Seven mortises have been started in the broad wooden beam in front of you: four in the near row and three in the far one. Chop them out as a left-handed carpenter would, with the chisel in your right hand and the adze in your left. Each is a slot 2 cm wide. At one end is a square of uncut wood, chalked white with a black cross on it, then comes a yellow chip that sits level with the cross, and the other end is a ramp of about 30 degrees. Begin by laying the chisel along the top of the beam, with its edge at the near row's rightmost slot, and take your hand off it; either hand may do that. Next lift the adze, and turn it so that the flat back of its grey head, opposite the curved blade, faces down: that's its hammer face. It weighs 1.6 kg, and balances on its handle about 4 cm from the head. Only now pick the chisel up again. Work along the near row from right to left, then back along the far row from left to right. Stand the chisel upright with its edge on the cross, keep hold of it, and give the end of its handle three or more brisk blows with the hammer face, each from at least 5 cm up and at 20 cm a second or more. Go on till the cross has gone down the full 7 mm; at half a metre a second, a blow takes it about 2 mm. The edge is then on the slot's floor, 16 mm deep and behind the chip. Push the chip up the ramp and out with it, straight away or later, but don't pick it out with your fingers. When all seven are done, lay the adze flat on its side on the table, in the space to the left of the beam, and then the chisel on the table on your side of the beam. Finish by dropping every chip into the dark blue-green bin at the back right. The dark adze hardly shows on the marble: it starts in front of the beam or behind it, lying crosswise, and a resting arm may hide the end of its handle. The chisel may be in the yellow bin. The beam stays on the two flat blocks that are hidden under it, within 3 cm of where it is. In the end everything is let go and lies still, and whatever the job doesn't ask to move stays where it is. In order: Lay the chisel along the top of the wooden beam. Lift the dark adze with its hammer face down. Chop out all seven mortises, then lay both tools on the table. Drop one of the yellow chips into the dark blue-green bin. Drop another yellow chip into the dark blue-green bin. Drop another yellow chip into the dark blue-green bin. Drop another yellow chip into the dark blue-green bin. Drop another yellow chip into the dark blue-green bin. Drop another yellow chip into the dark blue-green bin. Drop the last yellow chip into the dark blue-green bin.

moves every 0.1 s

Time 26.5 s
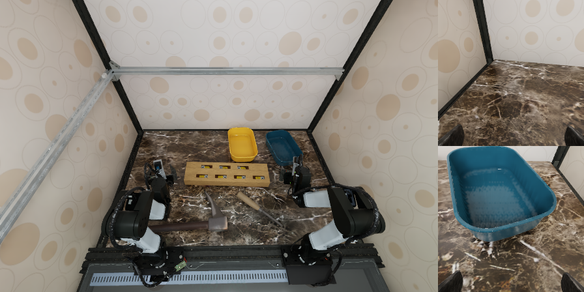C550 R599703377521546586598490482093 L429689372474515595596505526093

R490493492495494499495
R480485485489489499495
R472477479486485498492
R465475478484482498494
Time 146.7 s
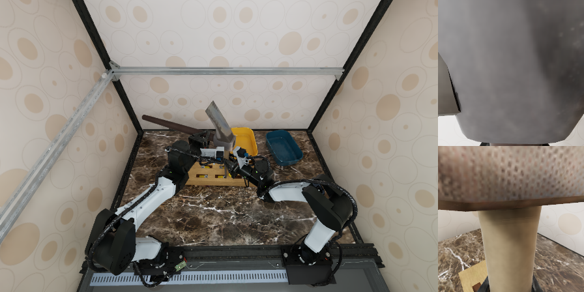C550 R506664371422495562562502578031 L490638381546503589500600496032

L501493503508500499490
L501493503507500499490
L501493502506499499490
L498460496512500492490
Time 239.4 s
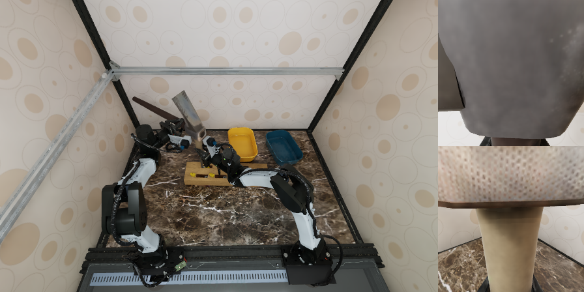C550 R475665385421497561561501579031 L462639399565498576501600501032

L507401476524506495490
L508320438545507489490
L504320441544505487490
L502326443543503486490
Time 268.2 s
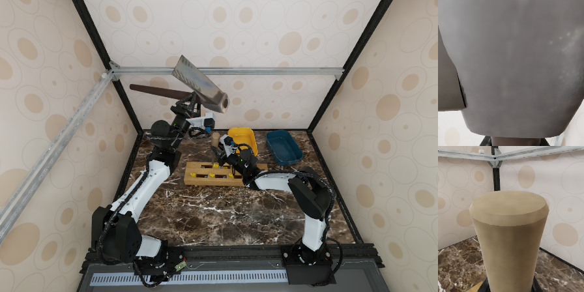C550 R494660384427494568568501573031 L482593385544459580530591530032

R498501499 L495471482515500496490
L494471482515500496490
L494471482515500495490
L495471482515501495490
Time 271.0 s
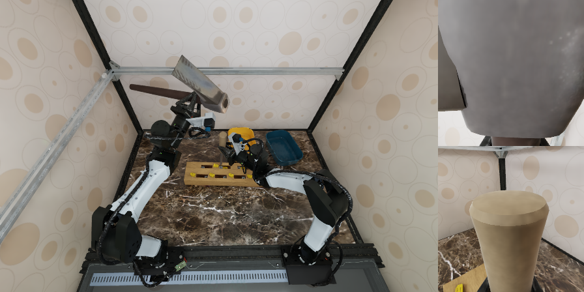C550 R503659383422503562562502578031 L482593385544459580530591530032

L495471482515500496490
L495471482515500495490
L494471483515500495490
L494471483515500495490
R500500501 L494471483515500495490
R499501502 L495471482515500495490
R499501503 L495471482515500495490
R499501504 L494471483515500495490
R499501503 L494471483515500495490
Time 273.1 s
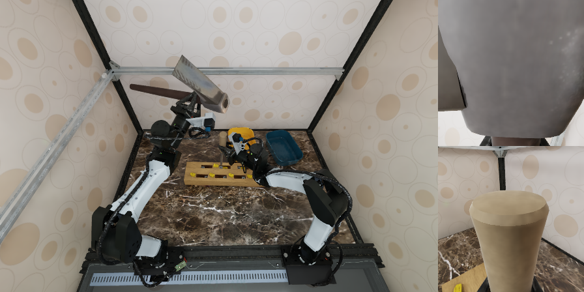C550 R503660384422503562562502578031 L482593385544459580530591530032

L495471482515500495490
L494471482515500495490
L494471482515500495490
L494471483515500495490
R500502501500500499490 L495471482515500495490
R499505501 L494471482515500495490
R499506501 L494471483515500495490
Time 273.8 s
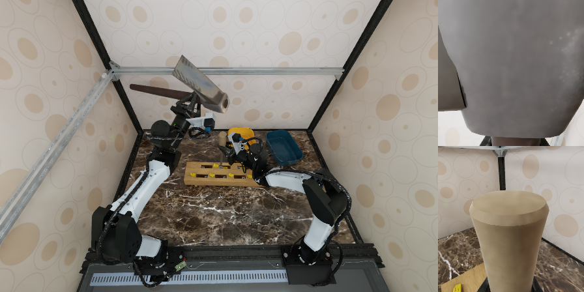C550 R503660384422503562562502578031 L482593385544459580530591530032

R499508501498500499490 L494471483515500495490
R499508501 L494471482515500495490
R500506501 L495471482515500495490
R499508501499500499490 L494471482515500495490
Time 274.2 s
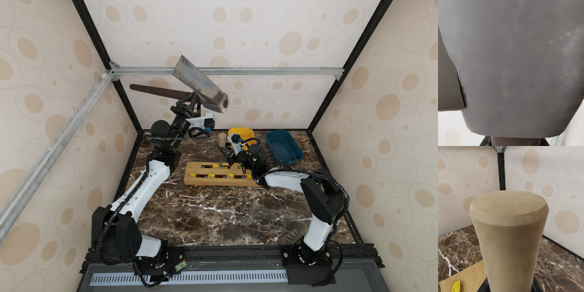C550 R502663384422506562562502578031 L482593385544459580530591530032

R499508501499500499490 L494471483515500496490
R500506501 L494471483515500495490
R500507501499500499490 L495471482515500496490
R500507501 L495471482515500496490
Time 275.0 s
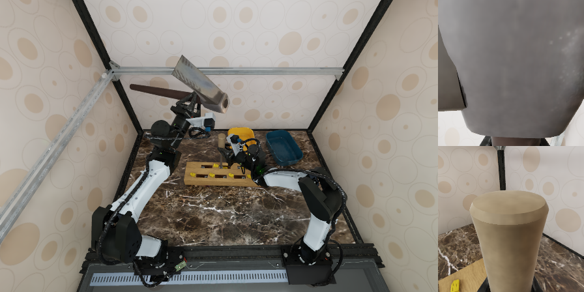C550 R502664385422506562562503578031 L482593385544459580530591530032

R500518501496500497490 L495471482515500496490
R500521501496500497490 L495471482515500496490
R500521501495500496490 L495471482515500495490
R500500500500500500490 L494471483515500495490
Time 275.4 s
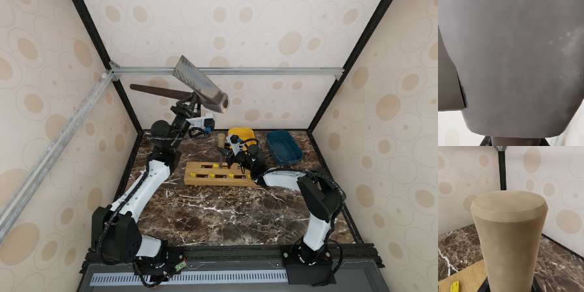C550 R501664385421505561562502579031 L482593385545459580530591530032

R500500500 L494471483515500495490
L494471483515500495490
L495471482515500495490
L499501500508498501490
L506571531491495515490
L510643550474493528490
L510636547475494525490
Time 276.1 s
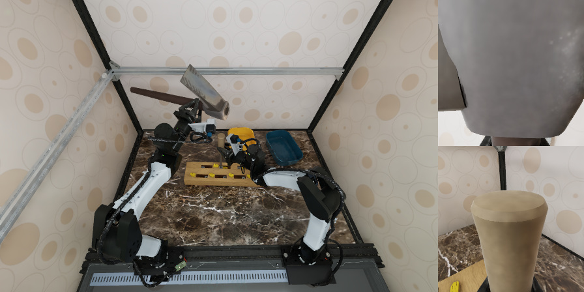C550 R501664385421505561562502579031 L483608389546472584518596523032

L507607539479496518490
L503592527482498515490
L498535511498499508490
L497495504512499505490
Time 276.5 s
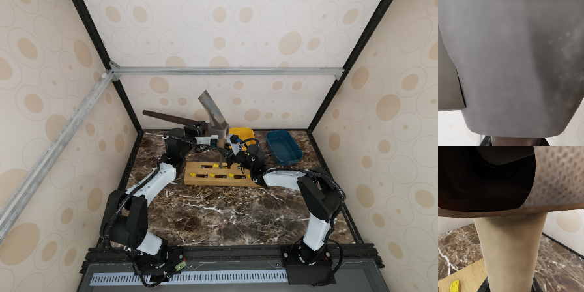C550 R501665385421506561562503579031 L485640396547505588505600492032

L498495503512499505490
L498495503511499504490
L498496503510499504490
L498496503510499504490
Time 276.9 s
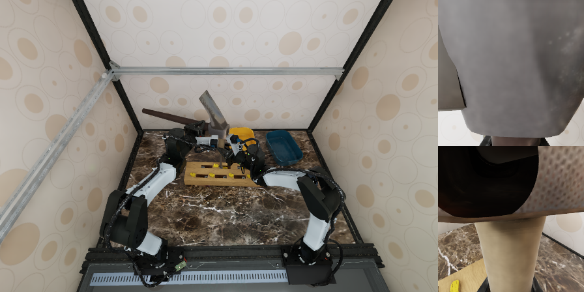C550 R501665385421506561562503579031 L485639396547504588503600494032

L498496503510499503490
L498497503509499502490
L498497504507499501490
L498498504506499500490
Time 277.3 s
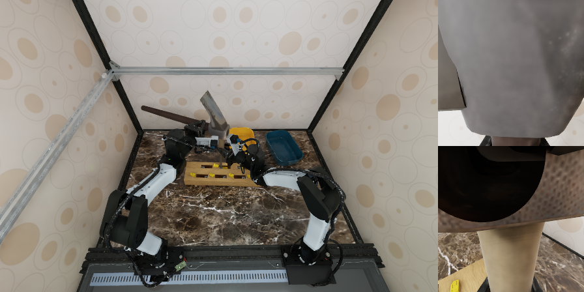C550 R501665385421506561561502579031 L485638396547501588500600499032

L498498504505499500490
L498498504504499500490
L496464499511499494490
L490389480528501480490
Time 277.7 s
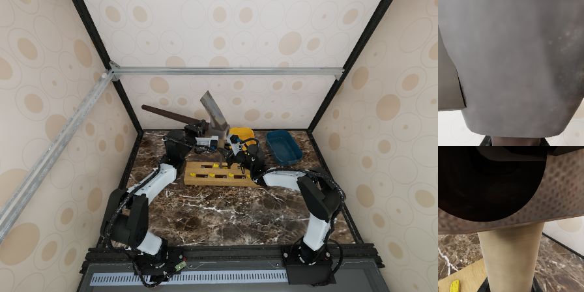C550 R501665385421506562562503579031 L485638396548499588501600500032

L490390480527501480490
L491393480527501481490
L493394479527501482490
L498393477528503482490
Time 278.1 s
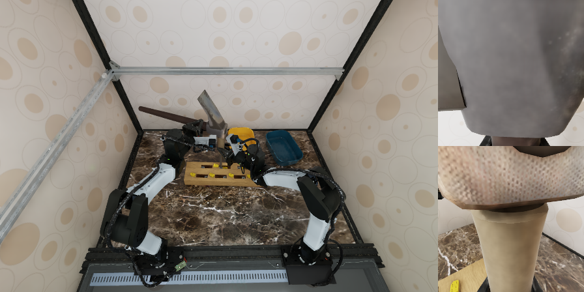C550 R501665385421506561562503579031 L482638397545500589501600499033

L500392476528504482490
L501392476529504483490
L500393476529504483490
L499397476529504483490
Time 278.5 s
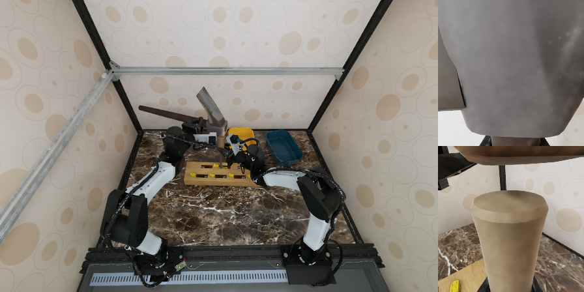C550 R501665385421506561562503579031 L482636398545500589503600499033

L489334445546506472490
L489346446545506475490
L489366449542504479490
L491399457537503485490
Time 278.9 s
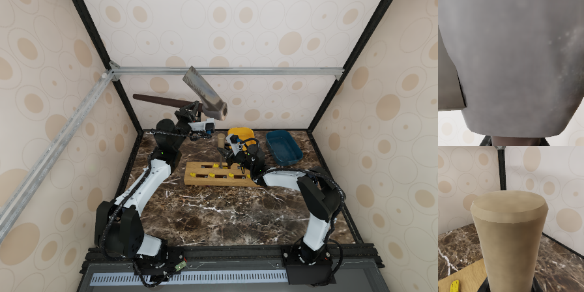C550 R501665385421506561562503579031 L481606391545474586521596518033

L489406453536504484490
L494436467527504488490
L496457478520503491490
L497470484517501494490
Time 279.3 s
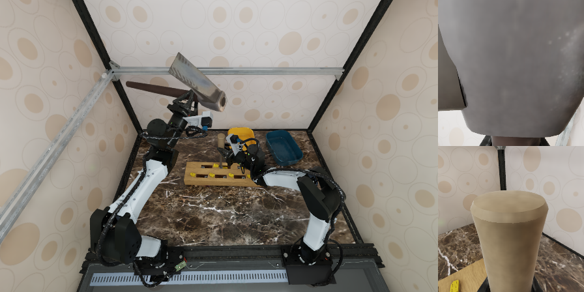C550 R501665385421506561562503579031 L480591384544458579529590531033

L497478487514500495490
L497479488514500495490
L497479488514500495490
L497479488514500495490
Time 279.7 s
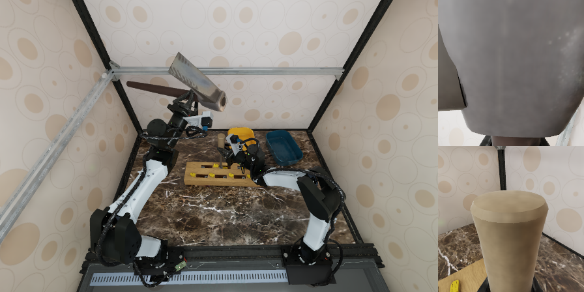C550 R501665385421506561562503579031 L480591384545458579530590531033

L496479488514499496490
L496479488514499496490
L495478488514499496490
L495478488514499496490
L500508505507497501490
L508576535490494514490
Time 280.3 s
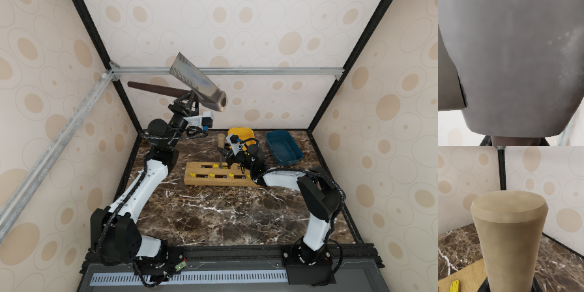C550 R501665385421506561562503579031 L481593385545459579529591530033

L513646552474492527490
L511634544476493524490
L506599530482496517490
L502574515487498514490
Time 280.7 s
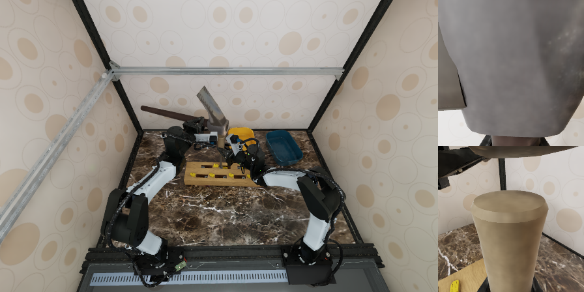C550 R501665385421507562562503579031 L484638398546503589507600494033

L499510498505499506490
R500497500 L498482493516500507490
R500497500 L498483493515500506490
R500497500 L498484493514500505490
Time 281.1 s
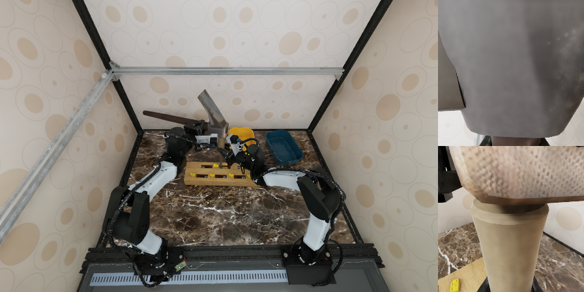C550 R501665385422507562562503578031 L484641399546505589506599491033

R500497500 L498484493514500505490
R500497500 L498484493514500505490
R500497500 L498485494513501505490
R500497500 L498486495511501504490
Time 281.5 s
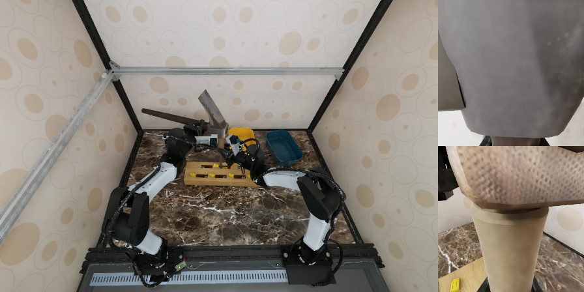C550 R501665385421507561561502579031 L484640398545503589503600496033

R500497501 L500487496510501502490
R501497501 L501489497508501501490
R501497502 L501490498507501500490
R501497502 L501490499505501499490
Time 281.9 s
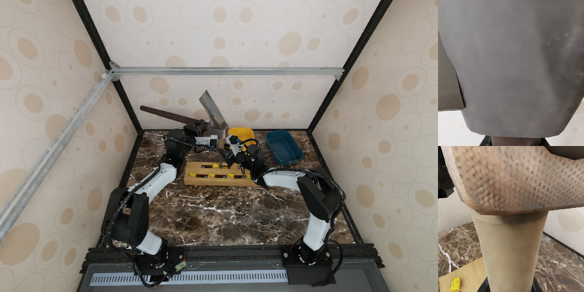C550 R501665385421507560561502580031 L483639398545500589500600500033

R501497502 L501491499505501499490
R501497502 L501491499504501498490
R501497502 L501491499504501498490
R501500502 L501492499504501498490
R501503502 L501491499504501498490
R501503502 L501491499504501498490
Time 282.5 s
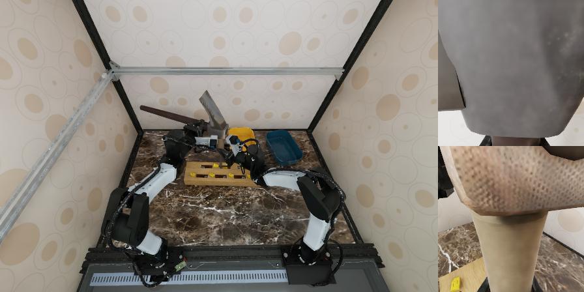C550 R501665385421507560561501580031 L484639397546500589500600500033

R500502502 L501491499504501498490
R500502503 L500491499504500498490
R500502503 L500491500504500498490
R500503503 L500491500504500498490
R500503503 L500491500504500499490
R500502503 L500491500504500499490
R500502503 L500491500504500498490
R500502503 L499458495511501493490
R500502503 L493385476528503480490
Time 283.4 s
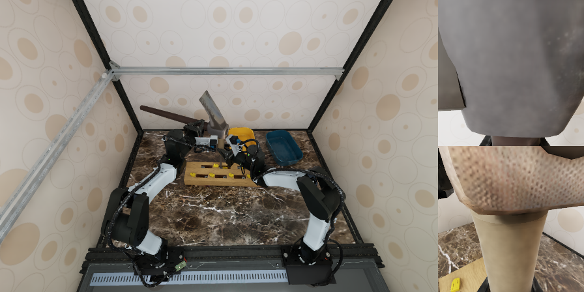C550 R501665385421506561561503579031 L484639397546500589501600500033

R500502502 L494386476528503480490
R500502501 L494389476528503481490
R498505499500499497490 L493390476529502483490
R498507498500498496490 L493392477529501484490
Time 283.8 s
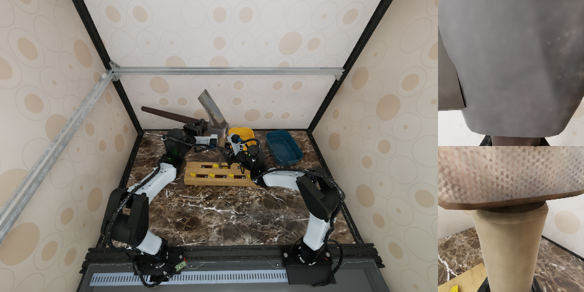C550 R502664386422503563563505578031 L484638397547499588504600499033

R498508498499498495490 L493393477529501484490
R498509498499498495490 L492393477529501484490
R498508498499498496490 L492394478529501484490
R498508498499498496490 L492397479530500486490
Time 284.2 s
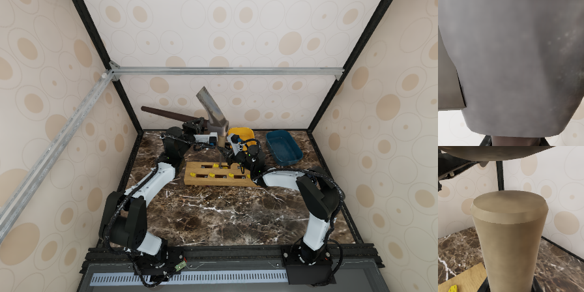C550 R502664386422503563563503578031 L484634396547499588507600498033

R498508498498498497490 L484339452547503475490
R498508498498498497490 L485357455544502478490
R499506499498499498490 L487383460539502481490
R499504499 L485389452540502482490
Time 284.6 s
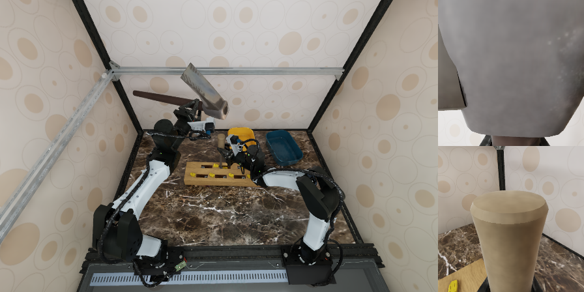C550 R501665385422506562562502578031 L482605389547474585522596517033

L488424465531501486490
L492452479523500490490
L494475491516499493490
L496490500511498495490
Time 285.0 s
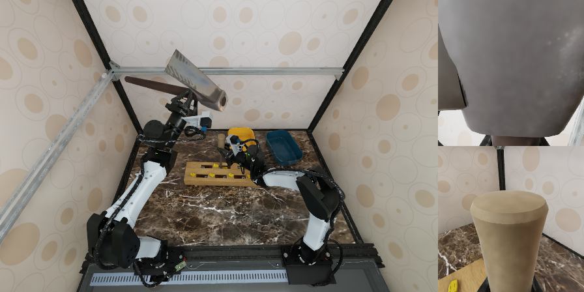C550 R501665385422506562562502578031 L480586380546453575531588535033

L497496505508498496490
L497497506508497496490
L496497505508497496490
L496496504508497496490
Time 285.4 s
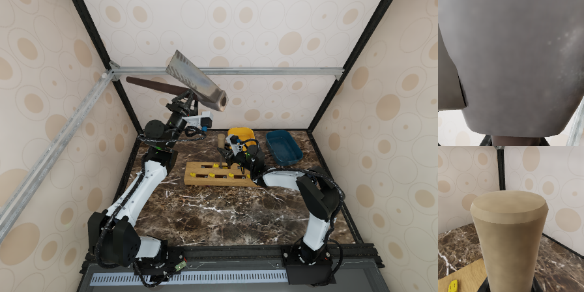C550 R501665385422506562562502578031 L481588381546454576531589534033

L495493501509497496490
L494486494511497496490
L493479487513498496490
L494474481515499496490
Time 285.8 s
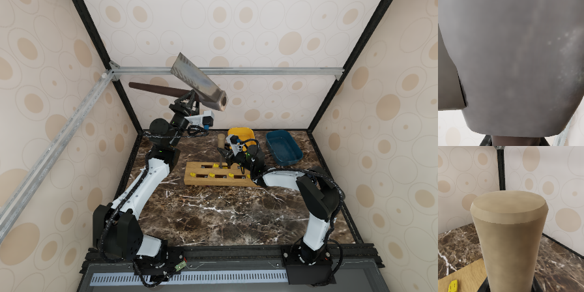C550 R501665385422506562562502578031 L480592386544458580530590531033

L495472478516500497490
L496472478516501497490
L495472478516501497490
L496471478516501497490
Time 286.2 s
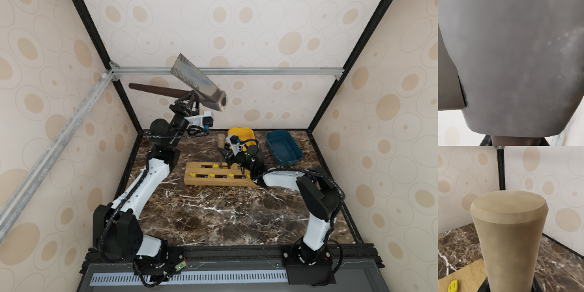C550 R501665385422506562562502578031 L480593387544459580530590530033

L496469477516501496490
L496466477517501496490
L496466477517501496490
L495466477517501496490
L495466477517501496490
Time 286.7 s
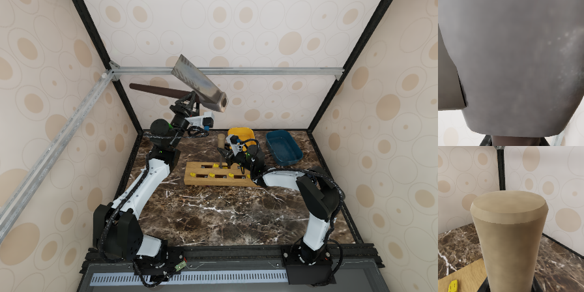C550 R501665385422506562562502578031 L481594387544460580530591529033

L494466478517500496490
L494466478516500495490
L498496495508498501490
L507566526491495513490
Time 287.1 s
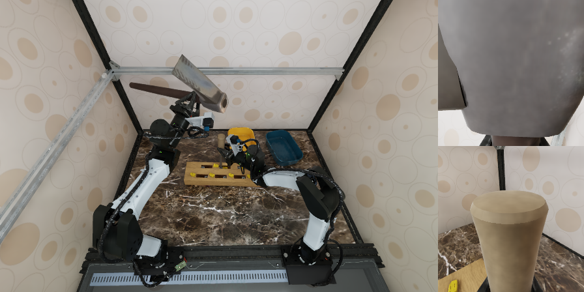C550 R501665385422506562562502578031 L481595386545460580528591530033

L512639545475493526490
L511628543476494523490
L509596535481496516490
L506580526485498513490
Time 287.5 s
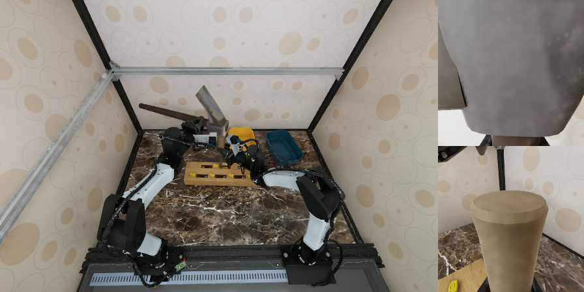C550 R501666386422506562562502578031 L484636395547501588505600497033

L502526511501499506490
L501488505513499503490
L501488505513499503490
L501489505512500502490
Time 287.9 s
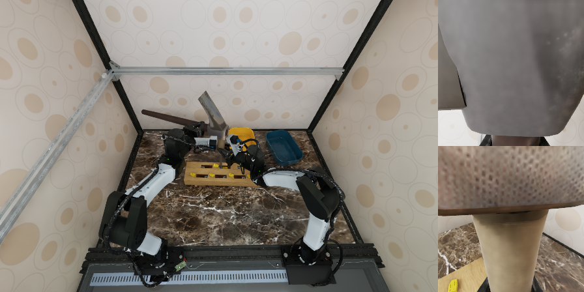C550 R501666386422506562562503578031 L484640396547505588503600492033

L500489505512499502490
L501489505512500502490
L501489505511500502490
L501490505511500501490
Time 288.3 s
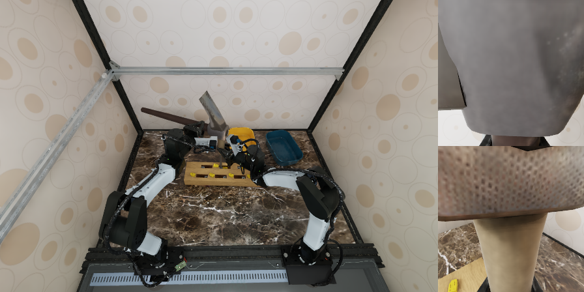C550 R501666386422506562562503578031 L484639396547504588500600495033

L501490505510499499490
L500490505509499499490
L499491503507499498490
L497491502507499499490
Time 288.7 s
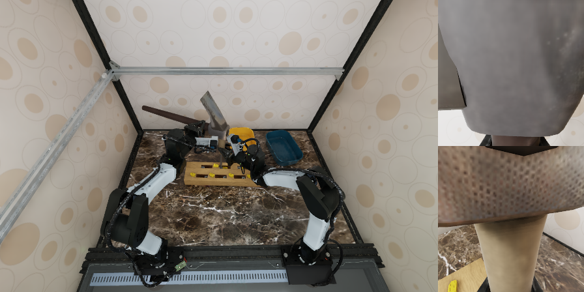C550 R502666386422506563563504578031 L485639397548502588500600498033

L497491502506498499490
L497491502506498499490
L497491501506498499490
L495439493517499490490
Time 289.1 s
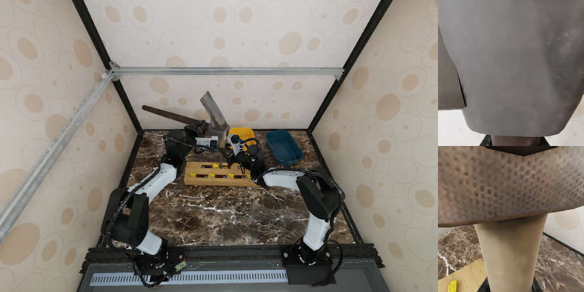C550 R502666386422506563563504577031 L485639397548501588500600499033

L486346463538502473490
L486348464538503473490
L487352464537503474490
L490358461538504476490
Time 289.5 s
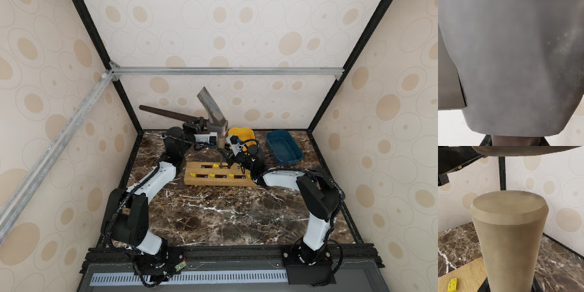C550 R501666386421506561562501579031 L483635398545498589504600500033

L493367459537506479490
L495370458536507480490
L496370457536507480490
L496372458536507481490
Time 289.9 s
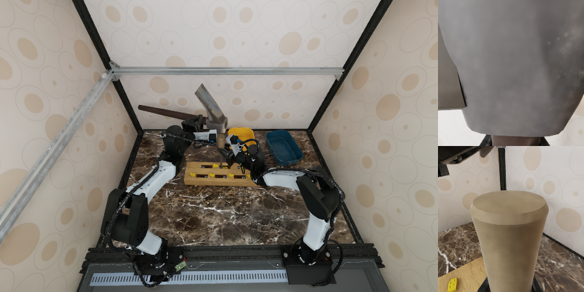C550 R501666385421506561561501579031 L482633399543496590507600501033

L496378458536506482490
L495390460534505485490
L487361441543506479490
L487383450539504482490
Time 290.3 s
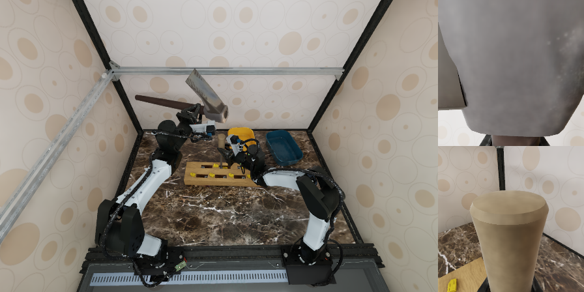C550 R502666386422506562562502578031 L482609391547478586520597514033

L488410461534502485490
L491440473528500489490
L493469486519498493490
L496489498512497495490
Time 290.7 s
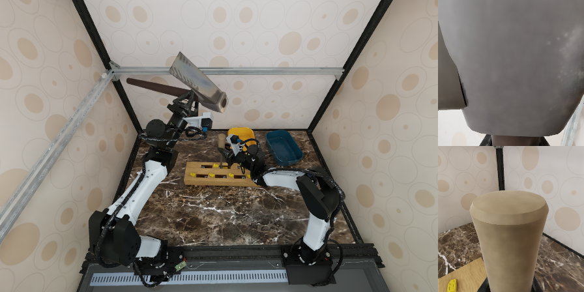C550 R502666386422506562562503578031 L481589382547457577529590533033

L496499505508497496490
L496500505507497496490
L496499505507497496490
L495496502508497496490
